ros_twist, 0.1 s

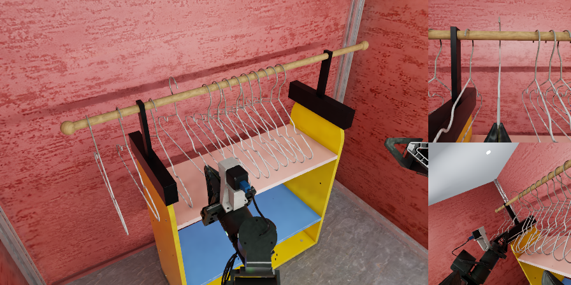R 270 -191 585, 57 73 37, 80 -38 -48, 70. L 431 146 548, 93 3 38, 2 -100 2, 2. Camera -2 351 952, 73 -37 -57, -47 -88 -3

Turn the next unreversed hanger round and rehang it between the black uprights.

right_twist: {linear: {x: 0.000, y: 0.000, z: 0.000}, angular: {x: 0.00, y: 0.00, z: 0.00}}
right_gripper: {position: 0.070}
left_twist: {linear: {x: -0.023, y: 0.004, z: -0.056}, angular: {x: -0.01, y: -0.08, z: -0.04}}
left_gripper: {position: 0.000}
